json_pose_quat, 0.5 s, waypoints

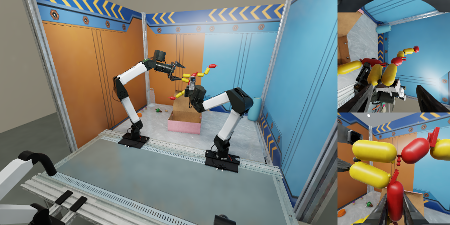R 260 -22 368, 86 40 31, 41 -91 4, 26. L 221 31 463, 43 -86 -27, -2 -31 95, 80. Camera -828 -270 634, 86 33 -39, 36 -93 0
{"right": {"position": [0.260, -0.022, 0.368], "rotation": [0.159, -0.570, -0.138, -0.794], "gripper": 0.026}, "left": {"position": [0.221, 0.031, 0.463], "rotation": [0.575, 0.788, 0.121, 0.185], "gripper": 0.080}}

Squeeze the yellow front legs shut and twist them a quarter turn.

{"right": {"position": [0.256, -0.026, 0.383], "rotation": [0.191, -0.553, -0.110, -0.804], "gripper": 0.000}, "left": {"position": [0.227, 0.029, 0.458], "rotation": [0.570, 0.789, 0.124, 0.192]}}
